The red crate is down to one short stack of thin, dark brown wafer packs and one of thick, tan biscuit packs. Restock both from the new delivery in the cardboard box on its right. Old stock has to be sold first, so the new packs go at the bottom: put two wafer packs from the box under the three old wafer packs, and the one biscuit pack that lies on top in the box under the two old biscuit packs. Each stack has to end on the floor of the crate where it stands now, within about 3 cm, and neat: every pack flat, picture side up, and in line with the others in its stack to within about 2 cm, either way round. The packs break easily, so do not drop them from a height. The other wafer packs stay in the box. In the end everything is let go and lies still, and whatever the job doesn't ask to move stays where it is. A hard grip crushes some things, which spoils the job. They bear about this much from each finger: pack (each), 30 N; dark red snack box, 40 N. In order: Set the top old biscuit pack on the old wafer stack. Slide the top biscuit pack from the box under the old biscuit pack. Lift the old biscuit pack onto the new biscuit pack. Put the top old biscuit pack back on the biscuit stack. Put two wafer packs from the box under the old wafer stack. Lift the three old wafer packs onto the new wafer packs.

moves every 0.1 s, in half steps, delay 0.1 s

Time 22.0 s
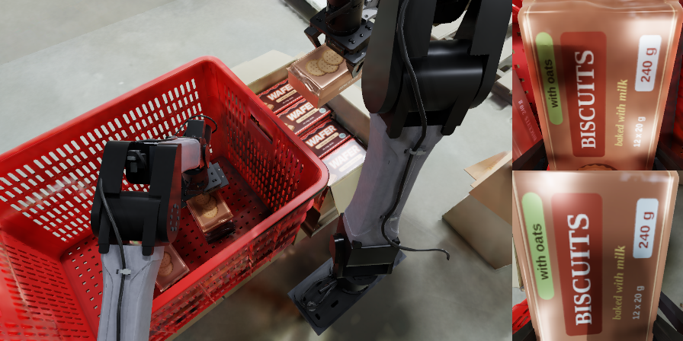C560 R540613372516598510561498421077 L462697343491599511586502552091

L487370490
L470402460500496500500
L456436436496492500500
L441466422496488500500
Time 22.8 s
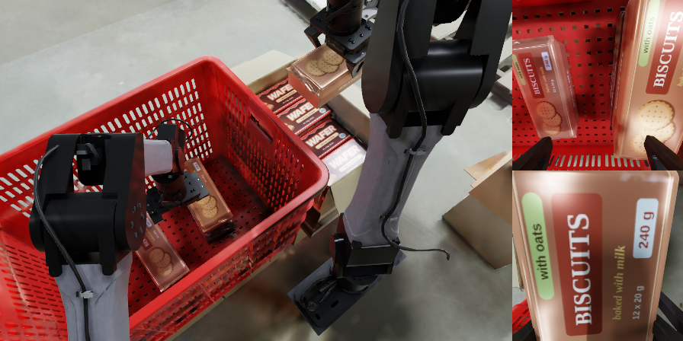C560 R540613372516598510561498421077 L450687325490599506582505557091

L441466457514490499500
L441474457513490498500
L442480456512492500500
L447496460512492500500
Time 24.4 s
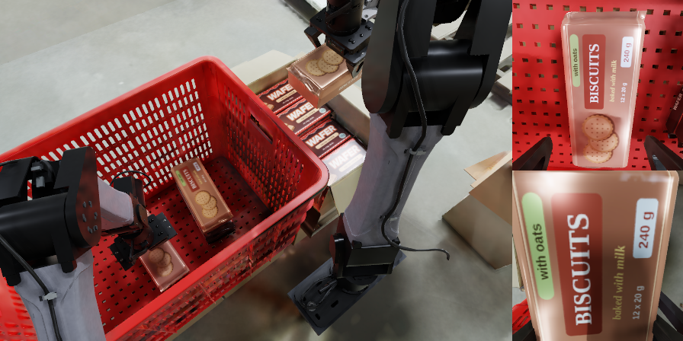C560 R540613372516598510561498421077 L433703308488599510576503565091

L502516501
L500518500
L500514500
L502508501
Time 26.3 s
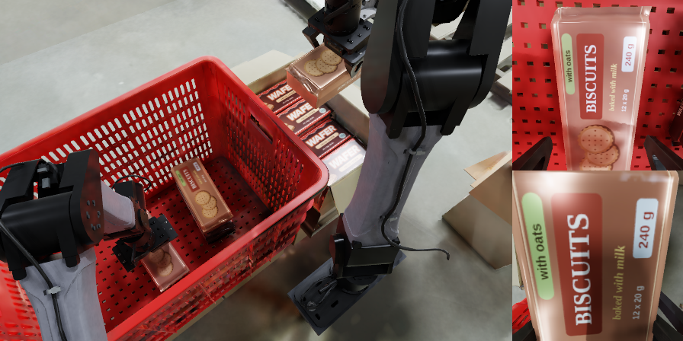C560 R538613371516598510564498423077 L433708308490599511576501565091

R441494471500456500500 L500526504
R433484469503450502500 L498524508
R428480466505446503500 L498524508
R428482466505444503500 L498526508
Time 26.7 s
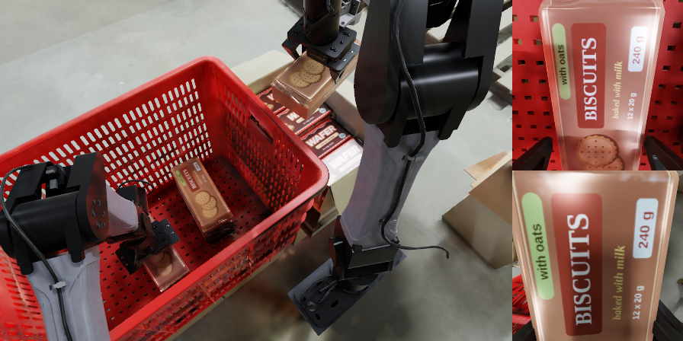C560 R528614367514598512579496439077 L433712308490599510577501564091

R428486466503442502500 L499528506
R428488468503442502500 L499530506
R428490468503442502500 L499524506
R428488468503442502500 L499520506
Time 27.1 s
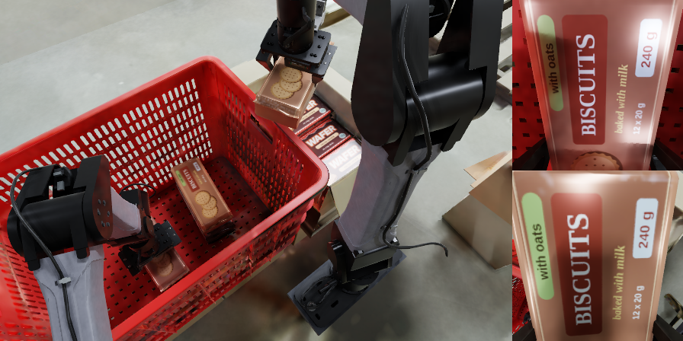C560 R516613362510598515593496464077 L433717308490599510577501564091

R427488467503442502500 L498512508
R427488467504442505500 L498506508
R428488466504442505500 L497504505502502501495
R428488466502442504500 L498502503502502501495
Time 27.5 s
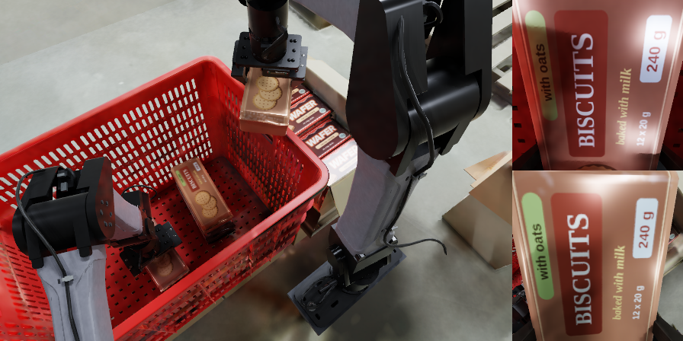C560 R504613357505599516600497491077 L433718308490599511577501564089

R427486467502442504500 L498504503501502503493
R424488468504442505500 L498504503502502501493
R423488470503442506500 L499504502500500500493
R422488471503444506500 L500502500500500500493
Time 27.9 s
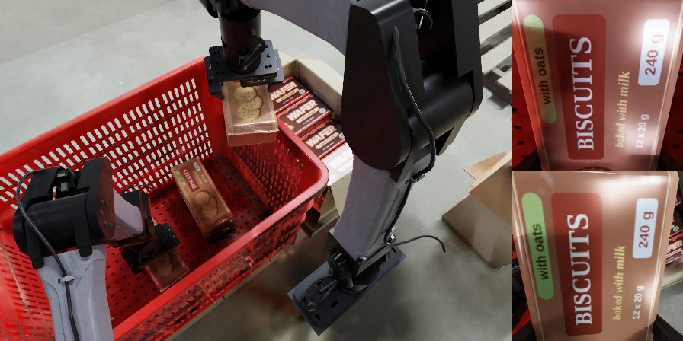C560 R494613351500599517598496520077 L433718308490599511577500564079

R422500471503448506500 L499500502499500502493
R419510472503452506500 L499500502499500502493
R421528473503462506500 L500484500500500500495
R425546473501470505500 L502468501500500500495
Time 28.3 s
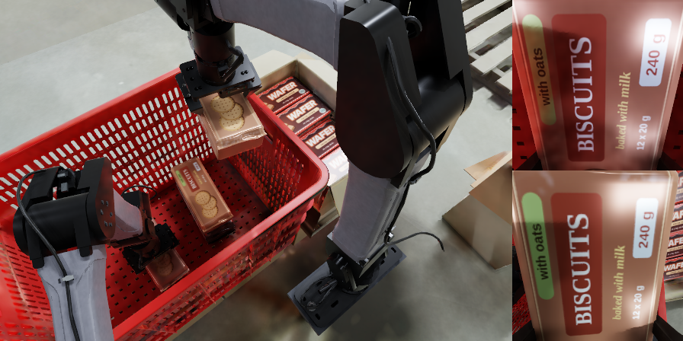C560 R483613346495598517590497543077 L433718308490599511577500564077

R434566471500478504500 L502444501500500500506
R441578471499484502500 L500420500
R448574475499490502500 L494392503
R451566481500496504500 L486372513
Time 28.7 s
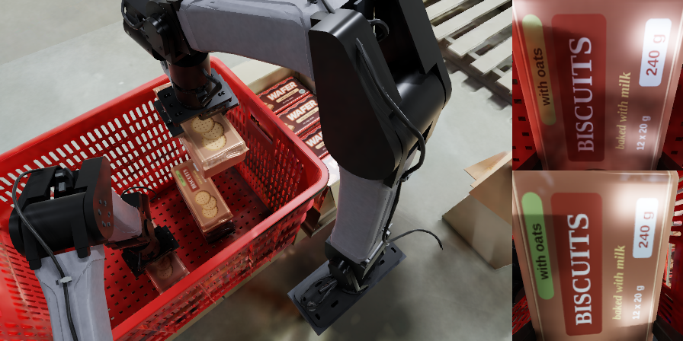C560 R474623340494599516585497553077 L434714305491599509577502564077

R457556487 L481374517506500501500
R461554487 L474380501
R464554486500502504500 L471390481
R465556485 L470392464
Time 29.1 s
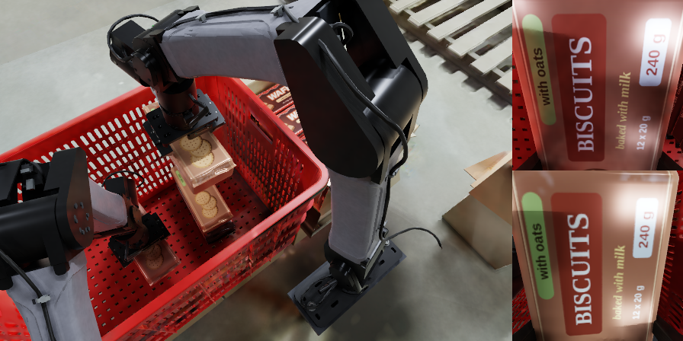C560 R468630337492598516584498554077 L429699308489599513577500564077

R474546490 L477412471
R475546488501500503500 L475412474
R475548488 L471410474
R470554483 L465400464
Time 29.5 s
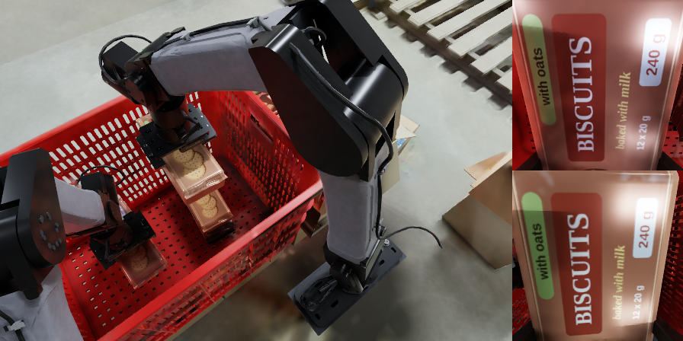C560 R464635334491598516584499554077 L425689304490599511576500564077

R477548487 L470412471
R479548488 L471410474
R478548490 L474410469
R473554487501502498500 L472404461
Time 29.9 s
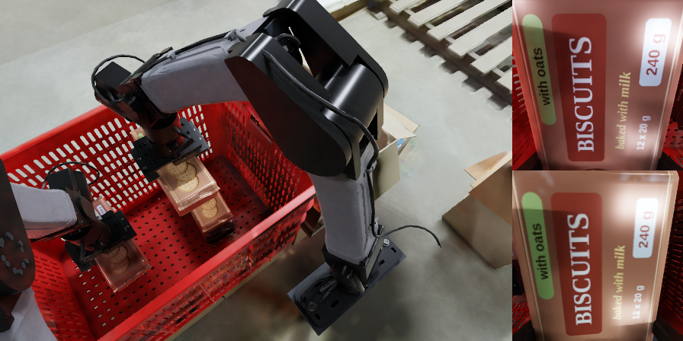C560 R460641331490598515584500555077 L418679301490599511576501565077

R481548489 L476416466
R481548489 L475414467
R480546491504502500500 L477412464
R474552490 L473402462
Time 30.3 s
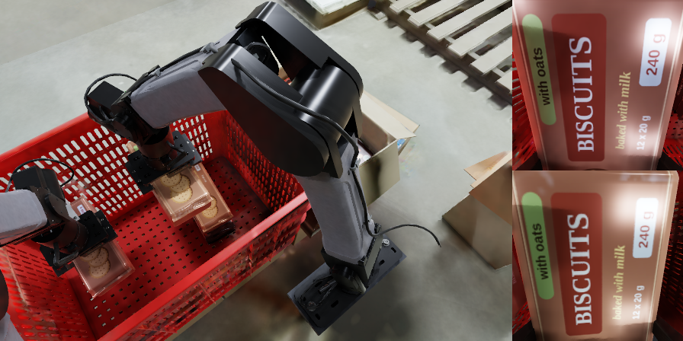C560 R456647328491599514583500556077 L413670296490599511576501565077

R482546492 L475410472
R483550490504500498500 L472406477
R482552492 L470402480503504502500
R478556490 L465394480506504501500
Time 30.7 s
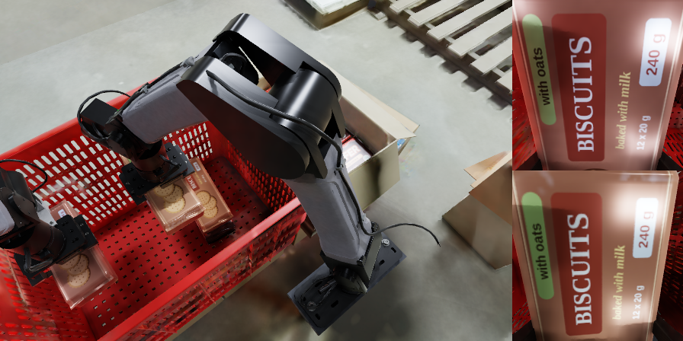C560 R452653325490598514582500557077 L408661290491599509576501565077

R469566482 L460388477507504504500
R458570481504500500500 L463388476507504504500
R449572480505500503500 L478408483505504503500
R441570482507500504500 L489426487504504500500
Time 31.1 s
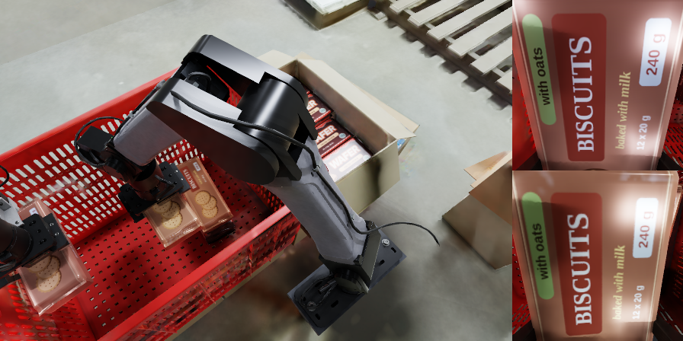C560 R449665319493599512581498558077 L401650287490599510576501565077

R437564485508502507500 L501444494504504500500
R436564487508502507500 L505452499504504500500
R441566487508502507500 L502454504506502501500
R443570486507502504500 L499452506509502505500
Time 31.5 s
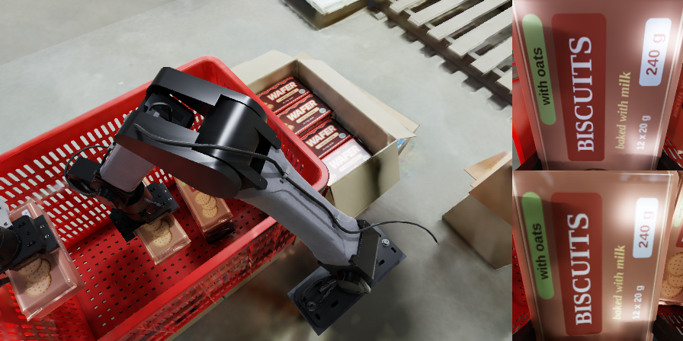C560 R441675314492599513580499560077 L401649285492599508577501564077

R453570489507502504500 L497452510509502505500
R462566494507504504500 L497454510509500505500
R472556500505504503500 L497458510509500505500
R478548506506504501500 L496470507507500504500
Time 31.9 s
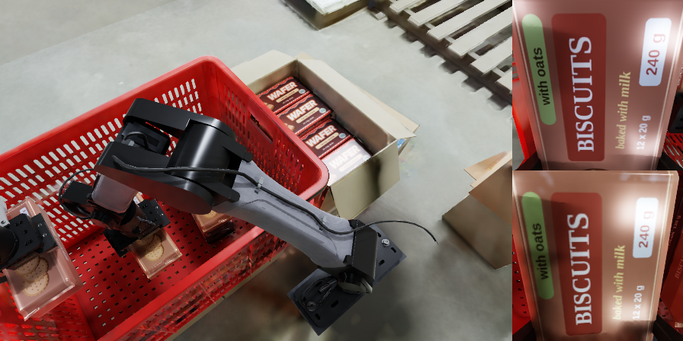C560 R435686310491599513580499560077 L401645286491599510577501564077

R482540511508504502500 L499486502
R485534510508502502500
R491532508506502501500 L501504498
R491530508506502501500
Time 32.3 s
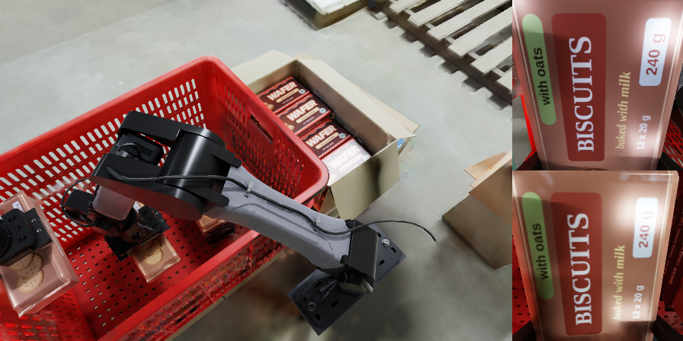C560 R434691310491599513580499560077 L401643286490599512577500564077

R492528509506502501500
R492522509
R494522510
R494522510
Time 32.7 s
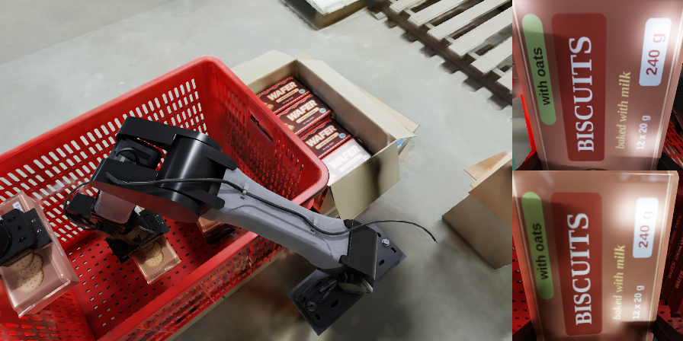C560 R434693310491599513580499560077 L401643286490599512577500564077

R494520510
R497518510
R497514510
R497510510
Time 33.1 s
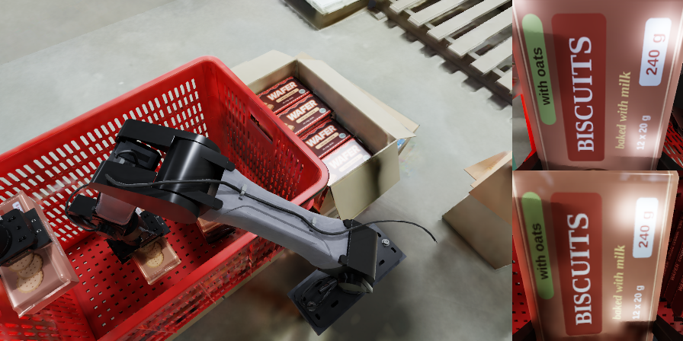C560 R433695310491599513580499560077 L401643286490599512577500564077

R497510510
R497510510
R498510508
R499506506
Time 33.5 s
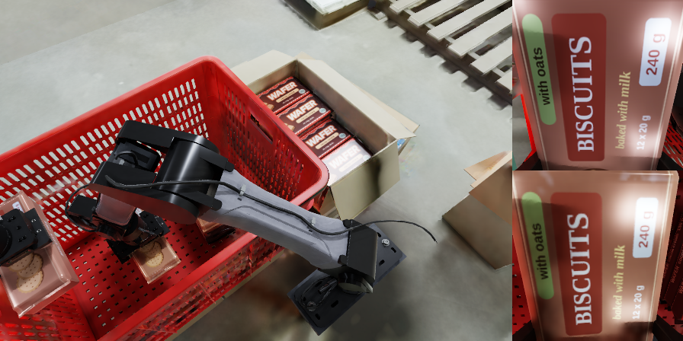C560 R433696311491598515580499559077 L401643286490599512577500564077

R500502504
hold
hold
hold
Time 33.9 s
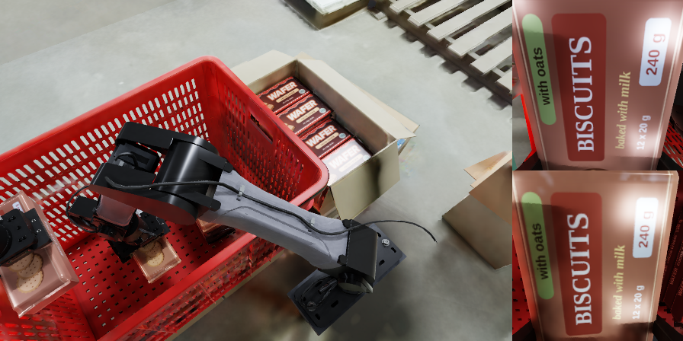C560 R433696311491598516581498559077 L401643286490599512577500564077

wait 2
R501516498
R502532497
R503558495
R506576494
R503572495
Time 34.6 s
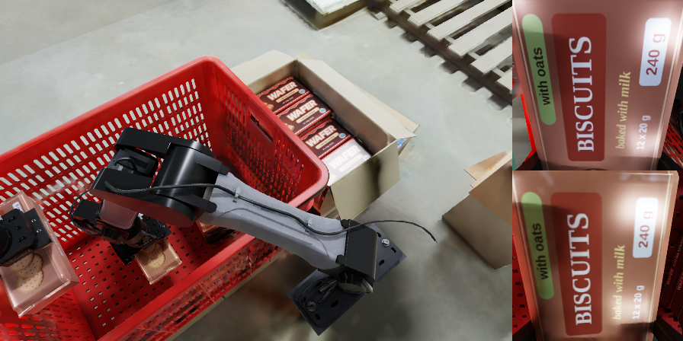C560 R433704311491598516581498559077 L401643286490599512577500564077

R499560497
R493538500
R487524502
R488518500
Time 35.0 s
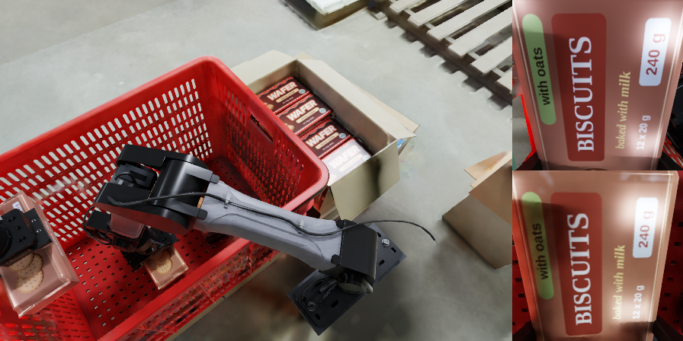C560 R434712310492598516581497559077 L401643286490599512577500564077

R494520499
R501520498
R505518496
R505512496
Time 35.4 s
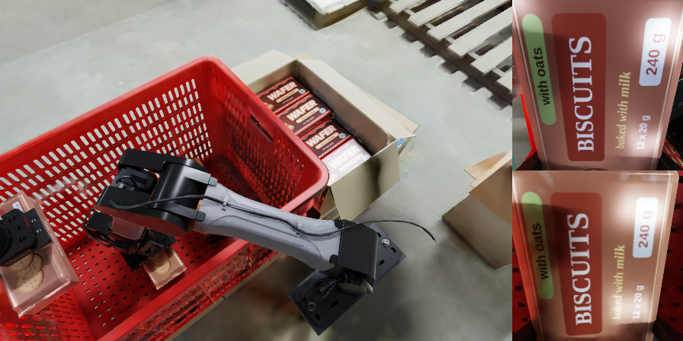C560 R433715311491598516581498559077 L401643286490599512577500564077

R501506498
hold
hold
hold
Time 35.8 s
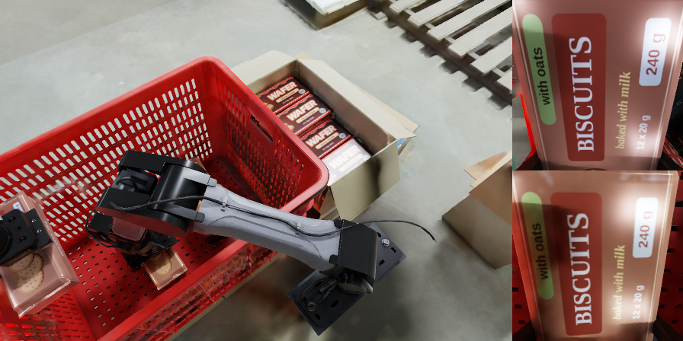C560 R433716311490598516581498559077 L401643286490599512577500564077

R504502498
R504502498500500500516
R504502498500500500516
R505502496498500499511
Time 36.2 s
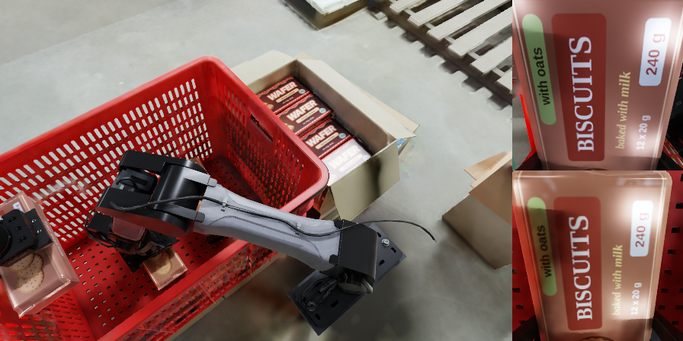C560 R432715311489598517581499559091 L401643286490599512577500564077

R509502496
R506490497
R503476499
R501456498
R497436501
R497412501
R495394501
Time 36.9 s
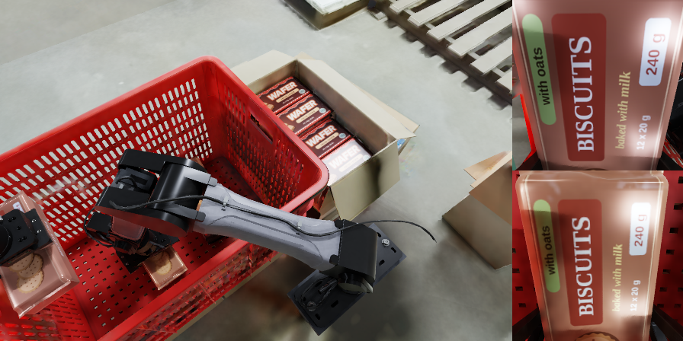C560 R432712311490598517581498559092 L401643286490599512577500564077

R500372504
R512362507
R539356520
R556356534
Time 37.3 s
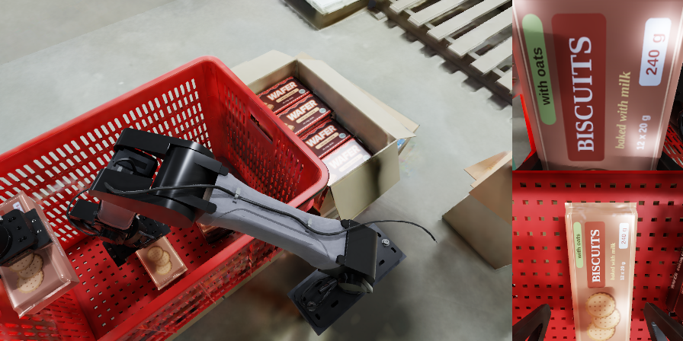C560 R431694311487598517581500559092 L401643286490599512577500564077

R580366550499498495500
R592376561500498493500
R600384562498496492500
R599386557497494494500
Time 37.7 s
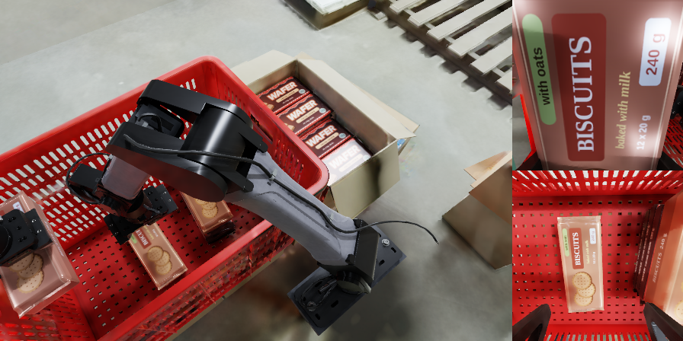C560 R441675320488598519582499557092 L401643286490599512577500564077

R598384551496492495500
R597384548494490494500
R596386546493490496500
R599390540491490495500
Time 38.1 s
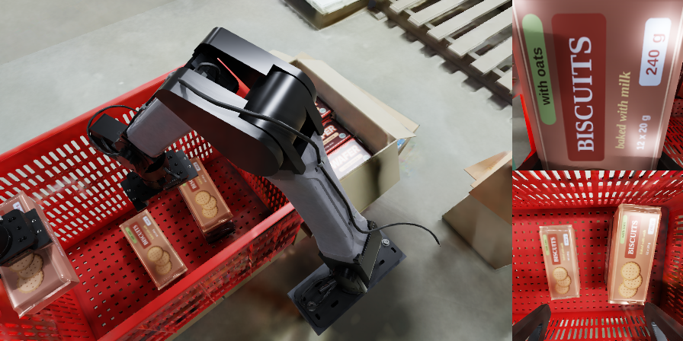C560 R454657332488597522583498556092 L401643286490599512577500564077

R604396536490490494500
R604398532490488494500
R603398529488488493500
R600394530489488496500
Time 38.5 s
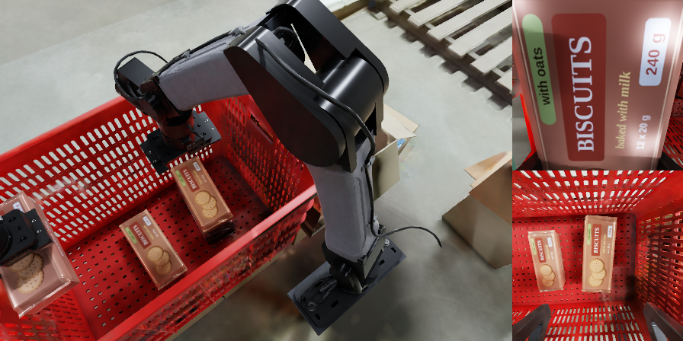C560 R468641342490597522583496555092 L401643286490599512577500564077

R589390530489488499500
R581386532492488502500
R566398522492486502500
R558412512492486502500
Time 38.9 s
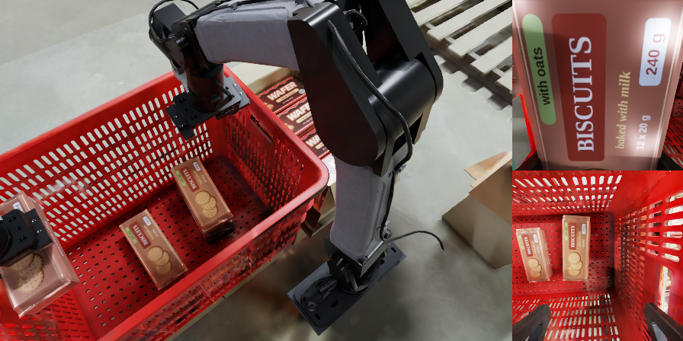C560 R481626352492597521584495555092 L401643286490599512577500564077

R540438495489486503500
R528454488491488504500
R515464481493490505500
R505468482494492506500
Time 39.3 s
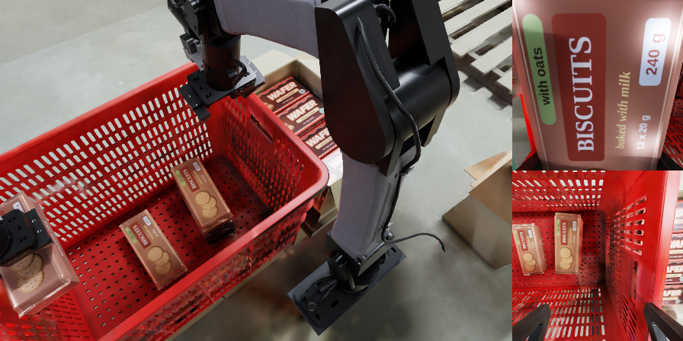C560 R486622354494598518582495557092 L401643286490599512577500564077

R501468487497494510500
R500468488497494510500
R500468488497494510500
R500468488497496510500
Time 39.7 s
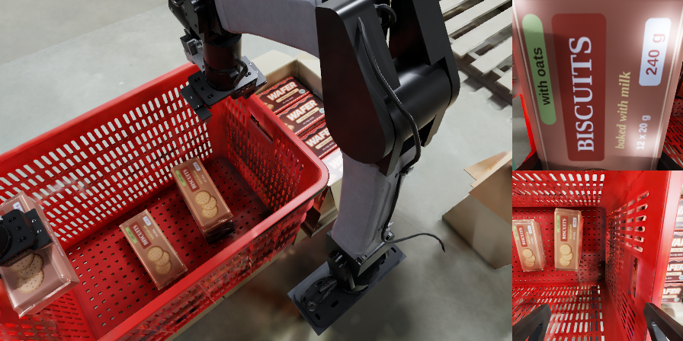C560 R486622353494598516581495558092 L401643286490599512577500564077

R500472493500496509500
R500482496499498506500
R500494496
hold
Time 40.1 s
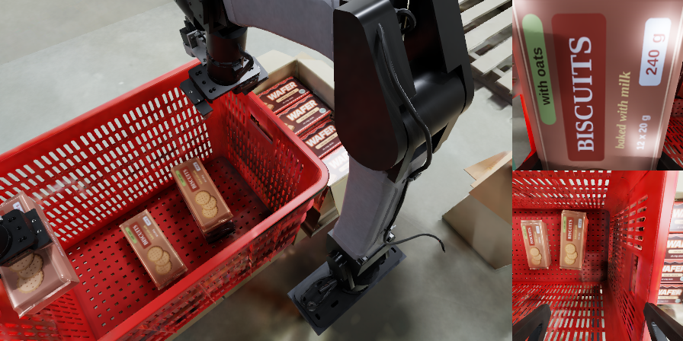C560 R487617352489598516580499560092 L401643286490599512577500564077

R500504500
R499504502
R499504502
R499504502
R499504502
R501504503
R499504502
R499504502
R507504508503506499500 L509512508
R513504517503512499500 L518524513
R528504528503524499500 L533544523
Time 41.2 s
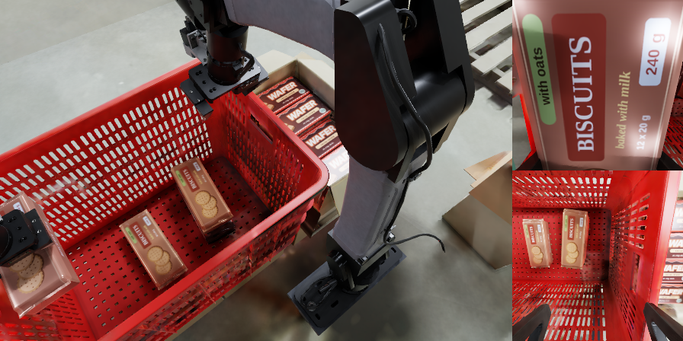C560 R487617352489598516581499559092 L401644285491599511577500564077

R541504537503534499500 L540558539
R552504550503544499500 L543562550504500505500
R556504560504550500500 L538562554508496507500
R559504566505556499500 L533558556509494508500
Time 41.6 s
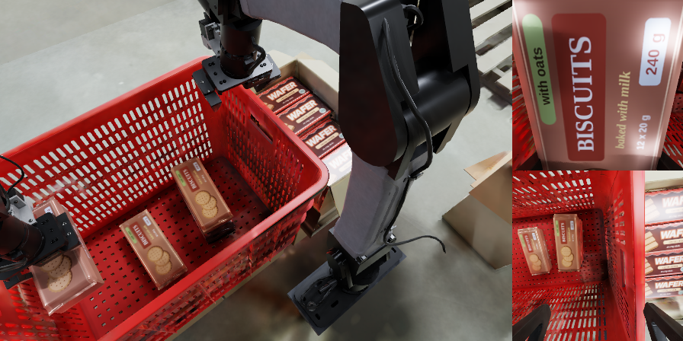C560 R494617357490598517590501544092 L410655289495600508579499561077

R563508568505558499500 L530558556508494509500
R563512568505558496500 L532558557508494509500
R564512569505558496500 L533560556507494508500
R565510572507560495495 L534560554507492508500
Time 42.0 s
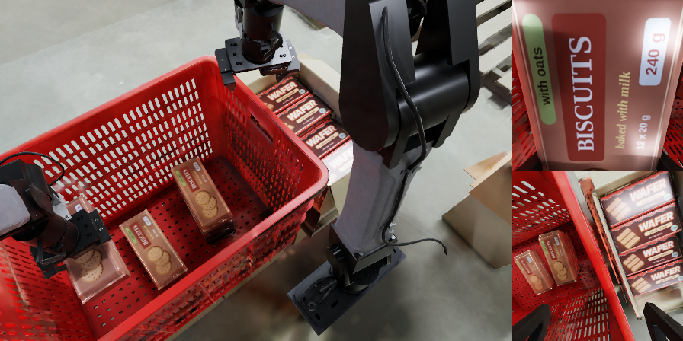C560 R503617366495598520598502518092 L418665295495599509580499561077

R566508570507560495495 L532560553507492508500
R567508568506560494493 L532560553508492509500
R569508569506560494493 L534558554508492509500
R571512566504560493495 L533558556508492509500
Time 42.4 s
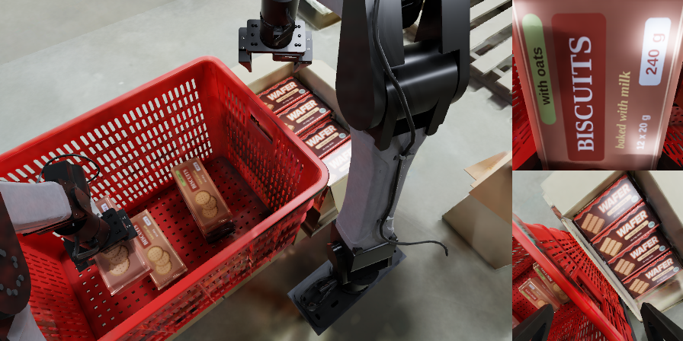C560 R511617376500597524599502490083 L425676300495600508579500561077

R573514558502562492500 L531558559508494509500
R570526551500562491500 L523560561511494509500
R568538546499562490500 L516562564513494510500
R560562536497560489500 L506560559513492510500
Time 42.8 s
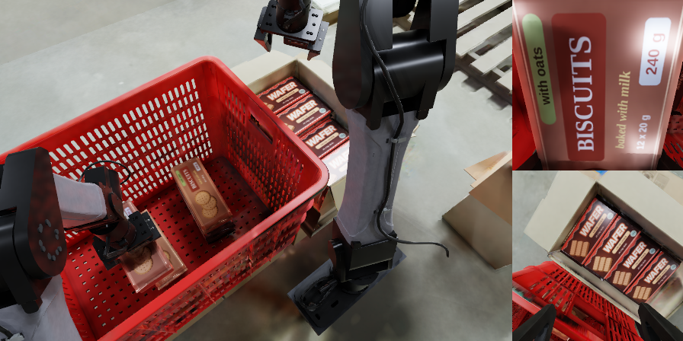C560 R519618386507596526593504462081 L432689303495600506579500561077

R553580528497558489500 L500560553513494510500
R540594518499554490500 L493546544513494510500
R532598516500550491500 L489532540513496510500
R526608510500544491500 L488520537511496509500
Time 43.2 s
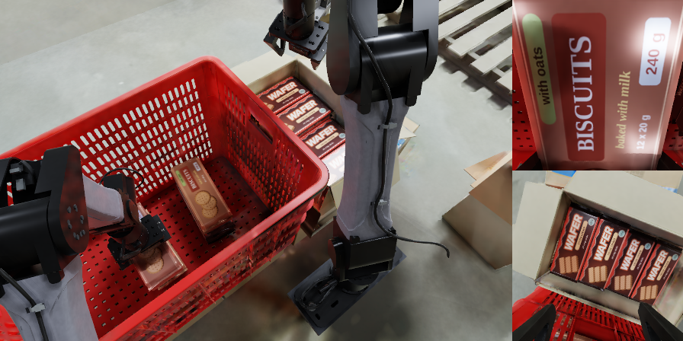C560 R523628389513597521581501441081 L434699305495600507579500562077

R523616504500540491500 L490514538511496509500
R521620500499538490500 L489516535508496509500
R519618499500538491500 L490518529508496509500
R518614501500534491500 L491512527507498508500
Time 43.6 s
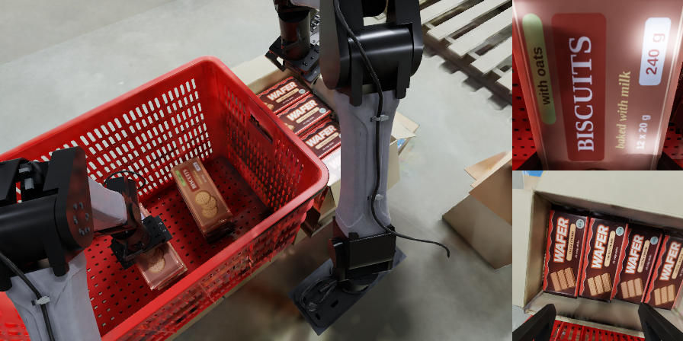C560 R524643390517597517570500428081 L433702306494599508578500562077

R518616497500530491500 L492504526507498508500
R516616496501522489500 L493500524508498507500
R516618493501514489500 L493502524508498507500
R516612493501510489500 L493500524508498507500
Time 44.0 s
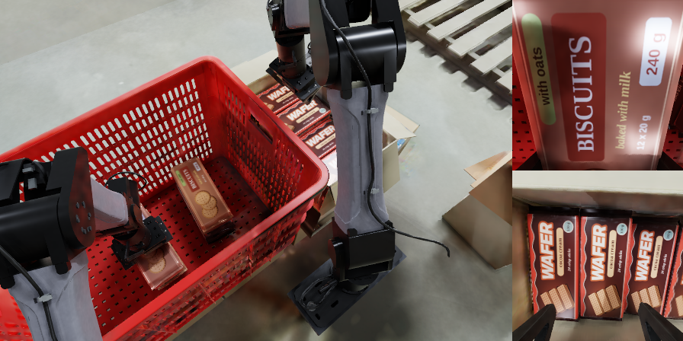C560 R524657391518597515562501422081 L433702307493599508578500562077

R516606493500508491500 L494500522506498506500
R516584493500506491500 L494500522506498506516
R515564490500504491500 L496498519504498505516
R515544486499504490500 L498498512502498504510
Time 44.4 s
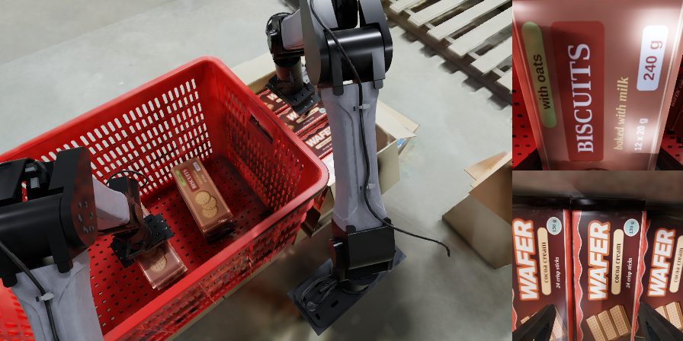C560 R524668392518597516561501421081 L432702310491599512578500563091

R516534484499504490500 L501502494
R516534479495504488500 L501490489
R517534478494504490500 L501476494
R517534475493504489500 L501456494
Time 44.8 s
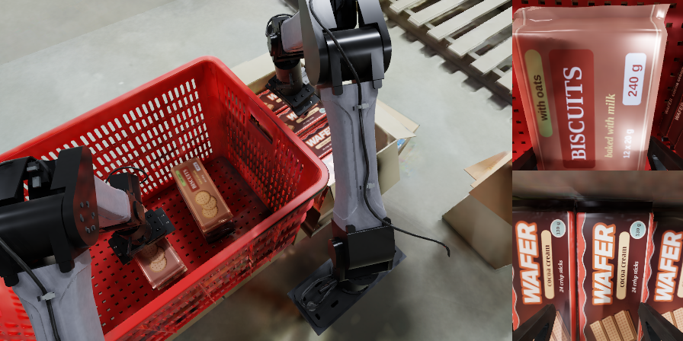C560 R524668393518597518561503421081 L432702311490599513578500563091

R519534474493504489500 L501436498
R516530477494504490500 L500410500
R512518484495502493500 L499392502
R507504495 L511392501498502499500
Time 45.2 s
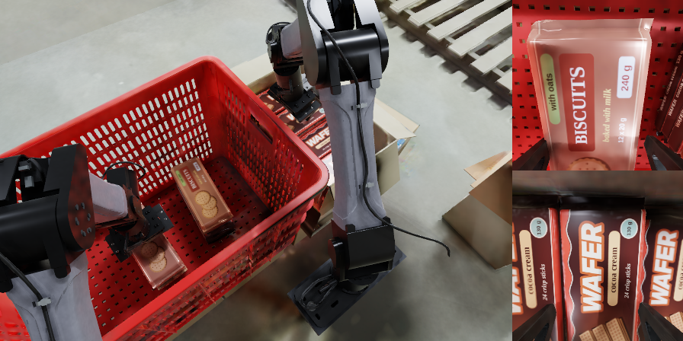C560 R526673390522596515560498420081 L431694313489598514577500563091

R502498501 L523400499495504497500
R500496504 L544430507490506497500
R498498503 L559450522490508497500
R498498503 L564464541492508498500
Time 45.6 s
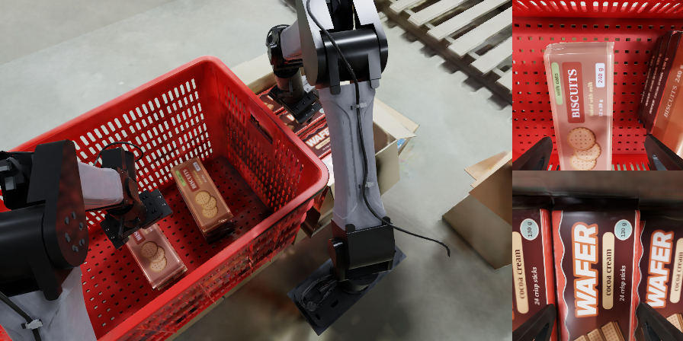C560 R526673390523596515560498420081 L436684318490598514579500561091

R498498503 L565474548495506497500
R498498503 L563488543492504498500
R498498503 L562506529488504498500
R498498503 L563514522483504497500
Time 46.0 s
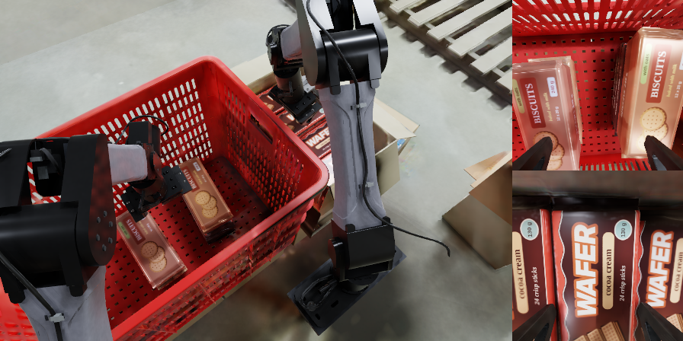C560 R526673390523596515560498420081 L447679331490598520583497556091

R498498503 L562510524484506500500
R499498502 L559506529487506499500
R499498502 L553506524487504499500
R499498502 L537508507486502501500
